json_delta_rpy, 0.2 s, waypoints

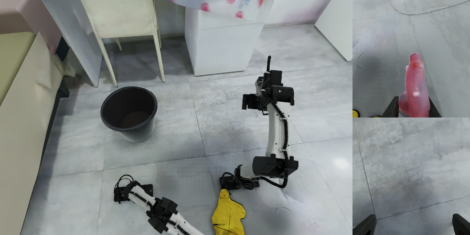R 283 -347 322, 46 -10 -88, -21 -98 0, 93. L -343 -263 210, -14 -79 -60, -98 19 -2, 31. Camera -184 50 1003, 54 -3 -84, -9 -100 -2

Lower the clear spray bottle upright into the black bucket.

{"right": {"position": {"x": -0.1, "y": 0.0, "z": -0.1}}, "left": {"position": {"x": 0.9, "y": 2.2, "z": 2.1}, "rotation": {"roll": 0.6, "pitch": 0.1, "yaw": -0.5}, "grip": 0.00}}
